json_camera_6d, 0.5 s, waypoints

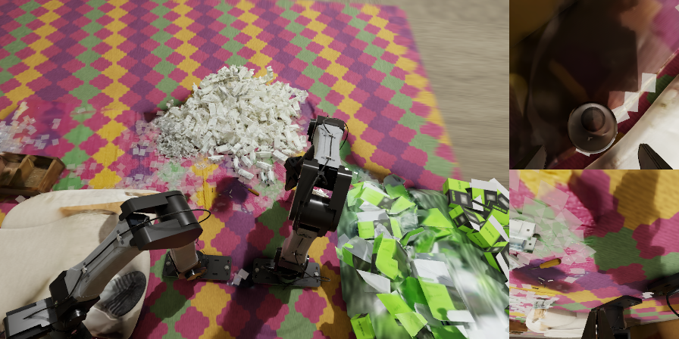R 105 56 890, -42 61 67, 47 78 -42, 3. L -449 423 684, -37 77 52, -75 -58 33, 75. Camera 907, 2 -51 -86
{"right": {"position": [0.105, 0.056, 0.890], "rotation": [0.776, -0.134, 0.616, 0.468, 0.777, -0.420], "gripper": 0.003}, "left": {"position": [-0.449, 0.423, 0.684], "rotation": [-0.550, 0.263, -0.793, -0.747, -0.580, 0.326], "gripper": 0.075}}

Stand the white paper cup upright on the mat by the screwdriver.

{"right": {"position": [0.105, 0.056, 0.890], "rotation": [0.776, -0.134, 0.616, 0.468, 0.777, -0.420], "gripper": 0.000}, "left": {"position": [-0.455, 0.442, 0.706], "rotation": [-0.381, 0.333, -0.863, -0.882, -0.410, 0.231], "gripper": 0.074}}
